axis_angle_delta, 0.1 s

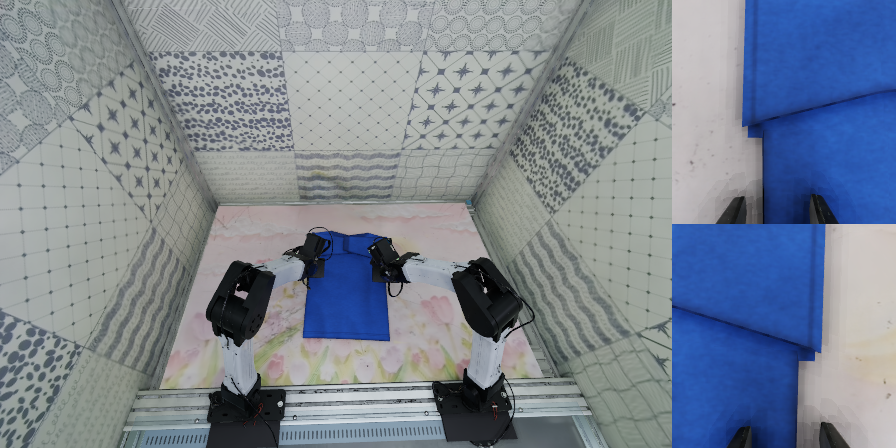R 387 -120 18, 47 -5 -88, -7 -100 2, 35. L 414 143 21, 49 -3 -87, -7 -100 0, 35. Camera -97 77 890, 64 -3 -77, -3 -100 1

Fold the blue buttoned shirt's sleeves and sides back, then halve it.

right position: 0.1 0.0 -0.9; rotation: -0.51 -0.42 0.75 0.2; gripper: 3.5
left position: -0.4 0.2 -0.5; rotation: 0.36 0.20 0.91 0.5; gripper: 3.5
